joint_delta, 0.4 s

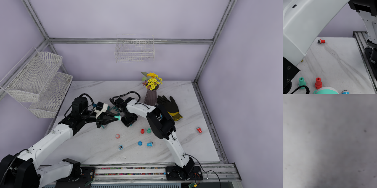R joints 47 131 103 -62 0 6, 301 17 13, 0 0 -100, 65 -76 0, 39. L joints -17 67 41 0 72 24, 214 72 258, 0 -99 -12, -100 0 -1, 17. Camera -128 -52 866, 64 -1 -77, -1 -100 1

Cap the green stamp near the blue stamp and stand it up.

R500500500500501496461 L442523491588447440483
